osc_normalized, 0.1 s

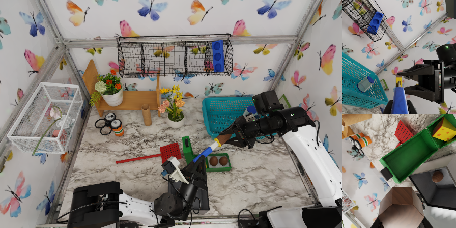R 254 -140 295, 22 66 -72, -58 -50 -64, 34. L 172 -39 288, 85 -44 29, -49 -43 76, 14. Camera -132 63 886, 65 -1 -76, -2 -100 -1

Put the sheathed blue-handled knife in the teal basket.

[-0.012, 0.012, 0.007, 0.015, -0.004, 0.013, 0.36, 0.021, -0.025, 0.000, -0.003, -0.001, -0.006, 0.79]
